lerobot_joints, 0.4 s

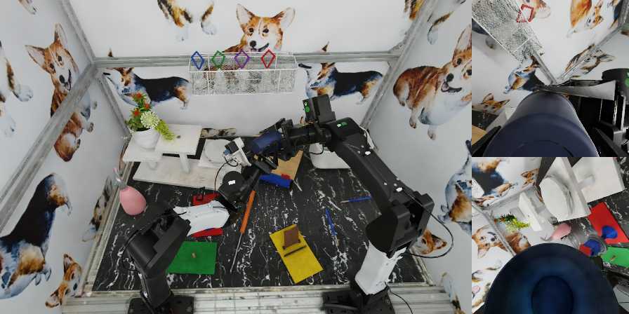R joints 19 104 111 -49 -43 82, 400 -39 329, 28 82 -50, -54 -30 -79, 72. L joints -44 102 57 65 -10 -48, 388 -40 328, 78 -53 33, -56 -38 74, 88. Camera -129 67 884, 65 -1 -76, -3 -100 -1
{"right_j1.pos": 19.4, "right_j2.pos": 103.9, "right_j3.pos": 110.5, "right_j4.pos": -49.3, "right_j5.pos": -42.7, "right_j6.pos": 82.2, "right_grip.pos": 78, "left_j1.pos": -44.5, "left_j2.pos": 102.3, "left_j3.pos": 57.0, "left_j4.pos": 65.0, "left_j5.pos": -10.3, "left_j6.pos": -47.8, "left_grip.pos": 96}

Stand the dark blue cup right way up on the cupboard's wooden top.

{"right_j1.pos": 19.1, "right_j2.pos": 103.9, "right_j3.pos": 110.6, "right_j4.pos": -49.8, "right_j5.pos": -43.0, "right_j6.pos": 82.1, "right_grip.pos": 34, "left_j1.pos": -45.9, "left_j2.pos": 98.0, "left_j3.pos": 48.8, "left_j4.pos": 69.3, "left_j5.pos": -11.8, "left_j6.pos": -47.6, "left_grip.pos": 98}
